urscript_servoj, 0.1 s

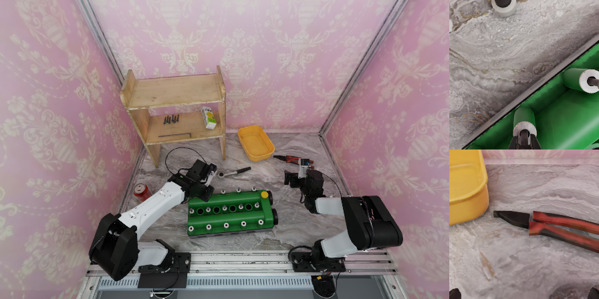R joints 3 87 22 39 1 2, 380 -289 89, 90 3 -44, 2 -100 -2, 95. L joints -31 76 52 -42 0 0, 260 148 122, 36 -22 -91, -52 -86 0, 10. Camera -122 66 885, 63 0 -77, 0 -100 0
servoj([0.0567, 1.5159, 0.3813, 0.6848, 0.0132, 0.0292]) # right
rq_move(0) # right
servoj([-0.5420, 1.3250, 0.9151, -0.7310, -0.0030, 0.0037]) # left
rq_move(229) # left

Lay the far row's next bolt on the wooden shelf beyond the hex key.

servoj([-0.5349, 1.2946, 1.0751, -0.9219, -0.0226, -0.0245]) # left
rq_move(255) # left
